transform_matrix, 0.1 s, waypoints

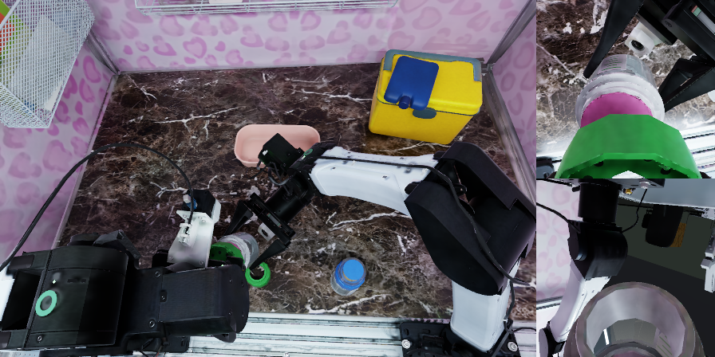R 138 90 150, -70 69 -18, -68 -72 -15, 66. L 86 108 236, 41 -18 -89, -14 -98 14, 68. Camera -4 -8 699, 46 9 -88, 4 -100 -8
right matrix: 0.230 -0.678 -0.698 0.138 -0.018 -0.720 0.693 0.090 -0.973 -0.147 -0.178 0.150; gripper: 0.066
left matrix: 0.903 -0.140 0.407 0.086 -0.069 -0.981 -0.183 0.108 0.424 0.137 -0.895 0.236; gripper: 0.068

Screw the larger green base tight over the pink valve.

right matrix: 0.225 -0.684 -0.694 0.138 -0.029 -0.716 0.697 0.090 -0.974 -0.137 -0.181 0.150; gripper: 0.024
left matrix: 0.895 0.181 0.408 0.086 0.271 -0.946 -0.176 0.110 0.355 0.269 -0.896 0.234; gripper: 0.027
